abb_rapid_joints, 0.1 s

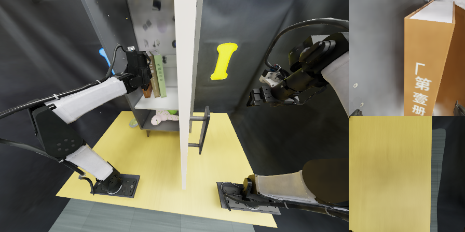R joints -13 77 99 -84 -6 -12, 278 -355 439, 49 0 -87, 1 -100 1, 92. L joints -27 92 91 -10 -54 -11, 458 237 534, 87 48 -11, 48 -87 4, 76. Camera -98 -32 707, 73 11 -67, 9 -99 -6
T_ROB_R: MoveAbsJ [-13.1,77.2,99.2,-83.7,-5.8,-12.2], vmax, fine, tool0;
T_ROB_R: g_MoveTo 91.8;
T_ROB_L: MoveAbsJ [-26.6,92.0,91.0,-10.1,-54.4,-10.7], vmax, fine, tool0;
T_ROB_L: g_MoveTo 76.5;

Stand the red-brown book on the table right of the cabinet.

T_ROB_L: MoveAbsJ [-23.6,84.7,80.0,0.0,-40.9,-2.5], vmax, fine, tool0;
T_ROB_L: g_MoveTo 75.3;
